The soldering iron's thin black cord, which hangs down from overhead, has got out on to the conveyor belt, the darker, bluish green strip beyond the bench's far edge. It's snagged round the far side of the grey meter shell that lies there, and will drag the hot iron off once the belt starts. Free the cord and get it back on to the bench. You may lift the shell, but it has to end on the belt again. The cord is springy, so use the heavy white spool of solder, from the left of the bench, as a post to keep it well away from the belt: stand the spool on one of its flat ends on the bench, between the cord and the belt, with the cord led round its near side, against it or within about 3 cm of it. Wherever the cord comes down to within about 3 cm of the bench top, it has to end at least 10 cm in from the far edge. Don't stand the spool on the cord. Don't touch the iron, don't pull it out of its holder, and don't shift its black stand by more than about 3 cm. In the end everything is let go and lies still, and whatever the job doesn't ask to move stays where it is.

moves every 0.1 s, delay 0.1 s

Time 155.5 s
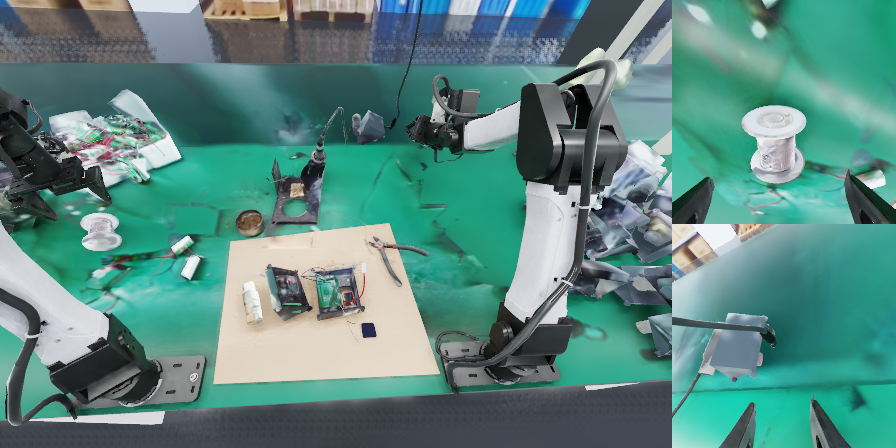C553 R558624427470549582590543508037 L372617342502600500589498546092

R493494515504499504500 L488498508502498502500
R493493513504499503500 L488497508502498503500
R494492510504499503500 L490496508502499503500
R494490509504499502500 L491495508503499503500
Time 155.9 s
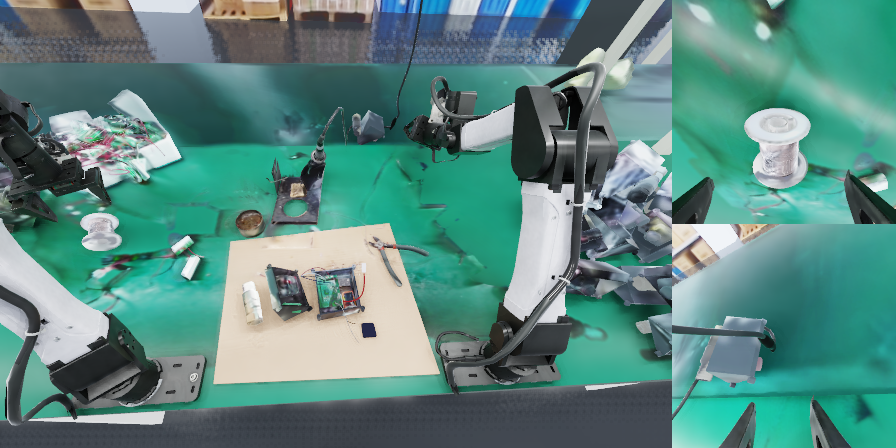C553 R558625429469547582589544508037 L371618342502600498589499546092

R495490509503499502500 L491494508503499503500
R495491508502500502500 L491494508503499503500
R495491508503500502500 L493496506502499502500
R495494506 L495498503
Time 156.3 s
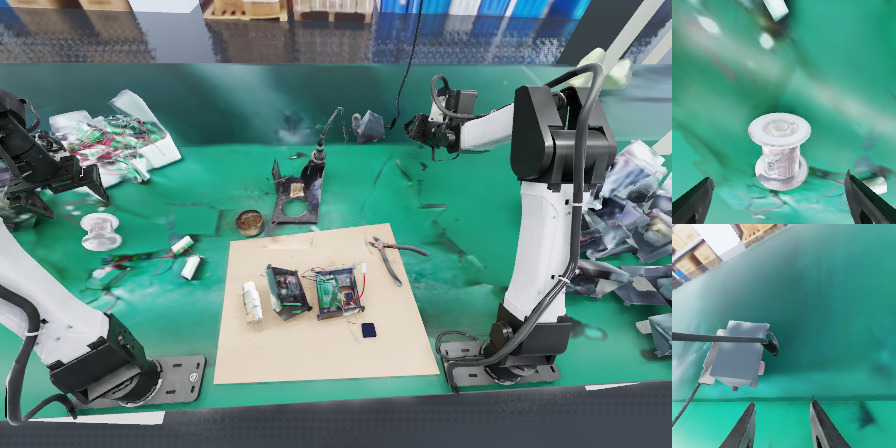C553 R557624430469546583589544509037 L369617344501600500588499547092

R497498504 L497500501
R499499502
hold
R500498501
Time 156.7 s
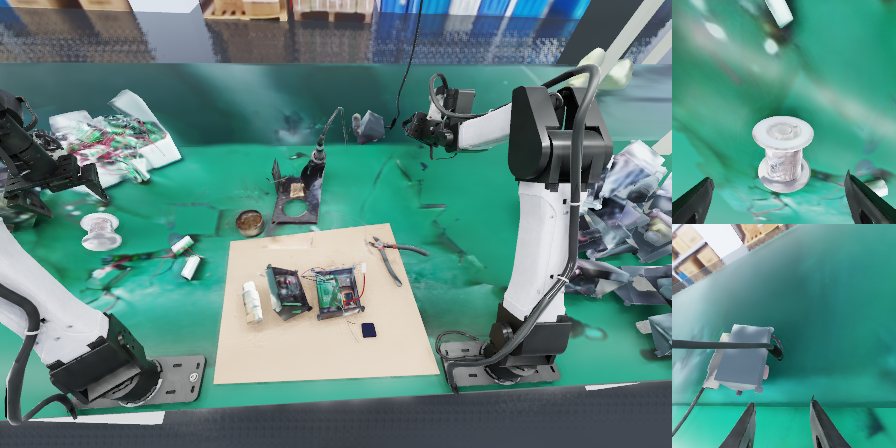C553 R556623431468545584589545509037 L368617344500600501588499547092

hold
hold
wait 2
R493504512 L500513502495499497500
R487509525 L500526503490499494500
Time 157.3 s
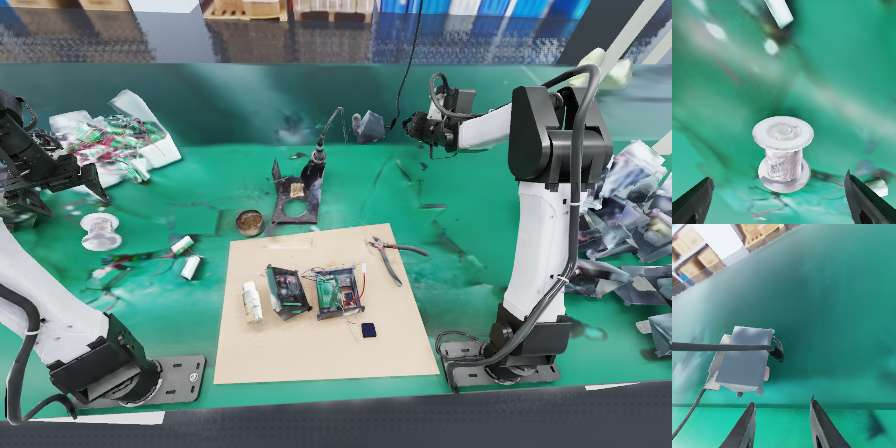C553 R556622432468543584588545510037 L368617345500600501588500547092

R488511521 L502526500489499494500
R488516518497500500500 L505528497488499494500
R492515519497502499500 L505522498490499495500
R493512522 L504521499491499495500
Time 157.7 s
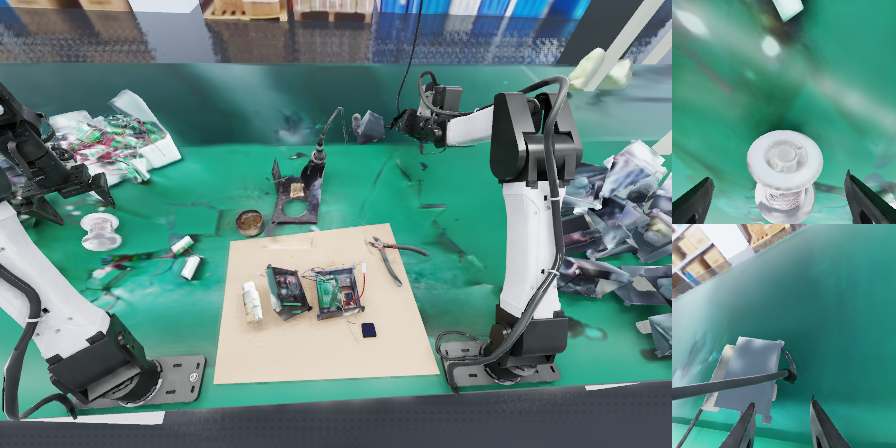C553 R550625439465543584588546513037 L367626346506599491587499549092

R496511513498502499500 L505516497493500496500
R498511511498502499500 L505513496494500497500
R500510511498502499500 L506510495495501498500
R500510511498502499500 L506511495495501497500
